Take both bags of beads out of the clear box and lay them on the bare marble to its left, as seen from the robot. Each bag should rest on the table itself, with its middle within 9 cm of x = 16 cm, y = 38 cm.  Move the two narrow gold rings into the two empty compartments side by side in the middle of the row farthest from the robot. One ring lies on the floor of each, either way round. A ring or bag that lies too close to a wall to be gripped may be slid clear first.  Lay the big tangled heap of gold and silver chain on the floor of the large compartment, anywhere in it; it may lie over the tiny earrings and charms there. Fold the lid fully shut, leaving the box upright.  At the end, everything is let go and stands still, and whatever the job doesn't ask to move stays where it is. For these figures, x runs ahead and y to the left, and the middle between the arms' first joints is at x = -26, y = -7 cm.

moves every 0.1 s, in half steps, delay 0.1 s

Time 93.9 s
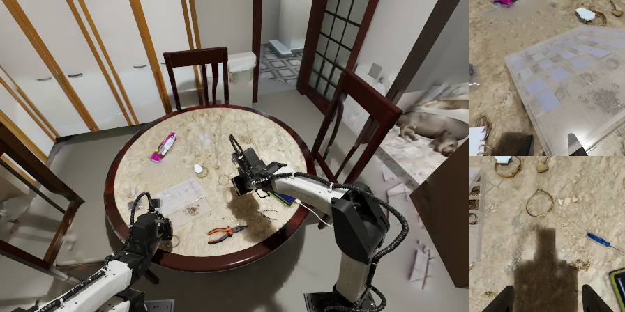C547 R499674370472581552588499548059 L427688341498556583600501502029

R501504478494492499500 L510554473470504498500
R501502482496494499500 L507550467468500499500
R499494490 L506550460466498499500
R499494494 L508538447464494501500
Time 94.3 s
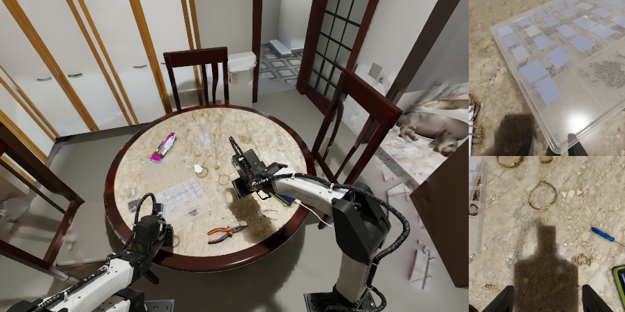C547 R500675368472583549586500551059 L428696336500567574600502499029

R499498496 L507526436461492503500
L504486442471486504531
L491448452481480505531
L494416475495480503515
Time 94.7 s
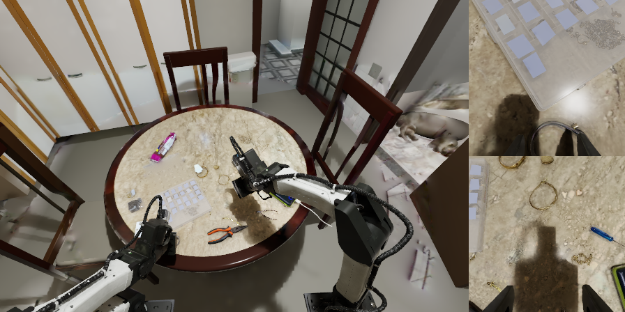C547 R500675368471582549586500551059 L432698328502577564600500497052

L497404492504482501500
L493438493502486502500
L485472492497486506500
L479496491493488507500
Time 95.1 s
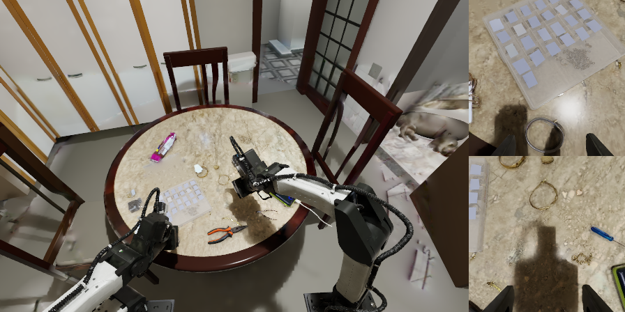C547 R500675368471582549586500551059 L434684328502574568600497500060

L483496493495490507500
L486492500497492506500
L488490502499492504500
L490490503499492504500
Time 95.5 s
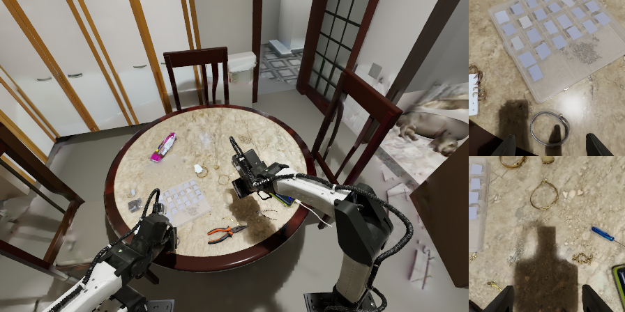C547 R500675367471582549586500551059 L433685326499575566600499502060

L493494503
L496498501
hold
hold
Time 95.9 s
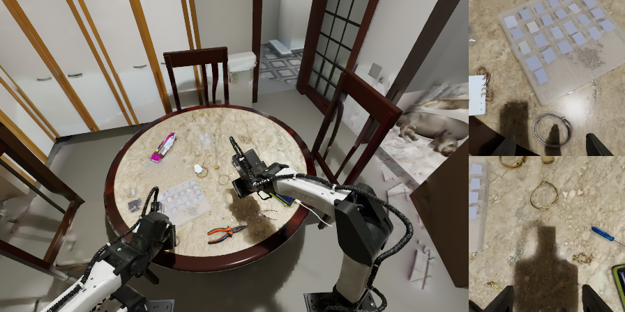C547 R500675367471582549586500551059 L432683327496575566600500506060

hold
hold
hold
hold
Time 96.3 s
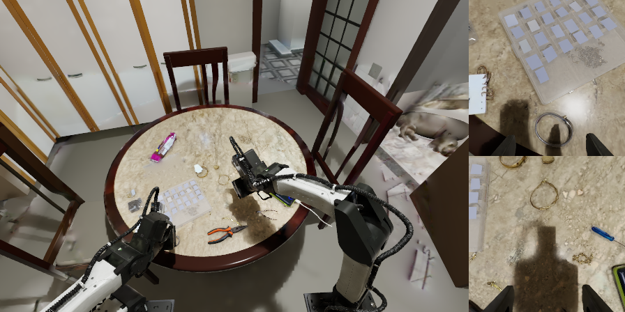C547 R500675367471582549586500551059 L432684327496575566600500506060

hold
hold
hold
hold
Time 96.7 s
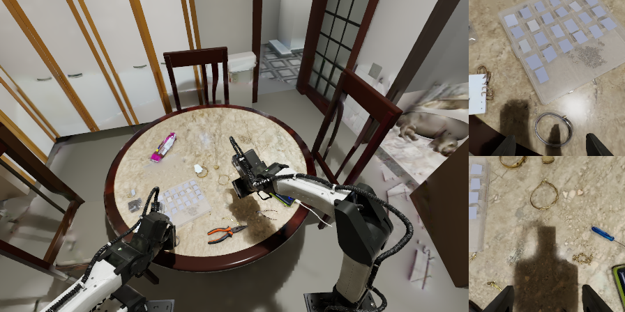C547 R500675367471582549586500551059 L432683327496575566600500506060

hold
hold
hold
hold
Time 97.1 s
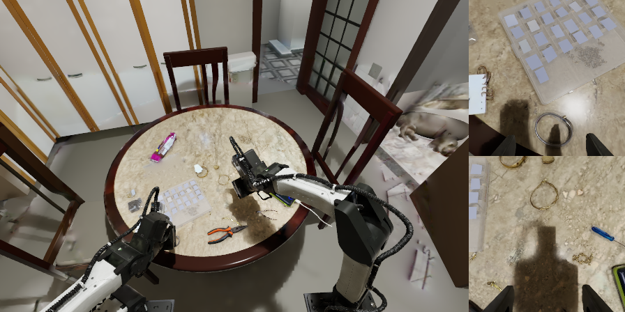C547 R500675367471582549586500551059 L432683327496575566600500506060

done
